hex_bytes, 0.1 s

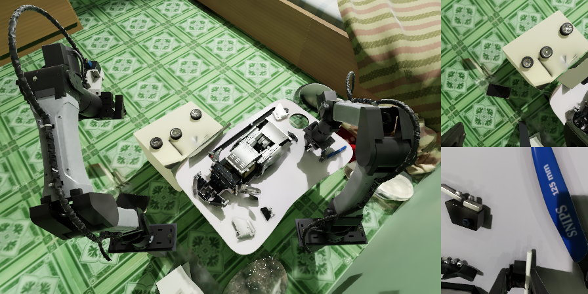R 317 842 504, -9 99 9, 58 13 -80, 23. L -329 551 445, -3 89 45, 100 0 5, 93. Camera 1121, -2 86 51, 100 3 0

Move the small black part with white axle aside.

8077FF805800800800CB3800800800800800800000
